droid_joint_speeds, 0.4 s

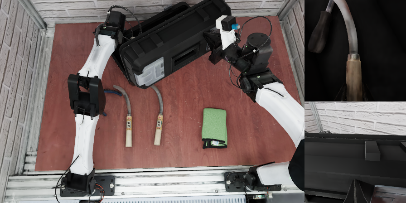R joints 13 89 61 17 -26 -5, 461 -132 283, 77 61 -19, 62 -79 -2, 0. L joints -12 152 139 -57 27 66, 553 105 46, 19 -51 -84, -98 -16 -12, 23. Camera 10 50 915, 33 1 -94, -3 -100 -2

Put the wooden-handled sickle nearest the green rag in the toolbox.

[0.00, 0.00, 0.00, 0.00, 0.00, 0.00, 1.00, 0.00, 0.00, -0.07, 0.06, 0.00, 0.00, 1.00]
